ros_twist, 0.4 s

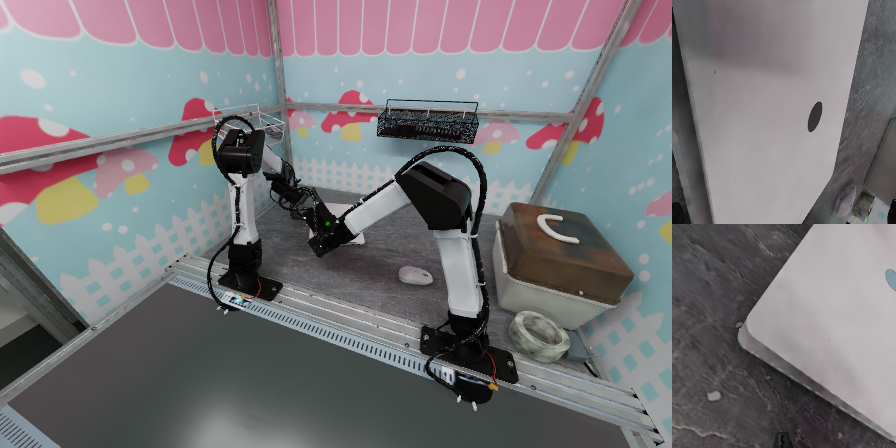R 206 146 62, 64 44 -63, 74 -58 34, 0. L 375 259 74, 29 -70 -66, 32 -58 75, 100. Camera -395 -131 554, 79 30 -54, 36 -93 0

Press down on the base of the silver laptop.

right_twist: {linear: {x: -0.002, y: 0.016, z: -0.003}, angular: {x: 0.00, y: 0.00, z: 0.00}}
right_gripper: {position: 0.000}
left_twist: {linear: {x: 0.013, y: -0.029, z: 0.052}, angular: {x: -0.06, y: -0.04, z: -0.01}}
left_gripper: {position: 0.100}
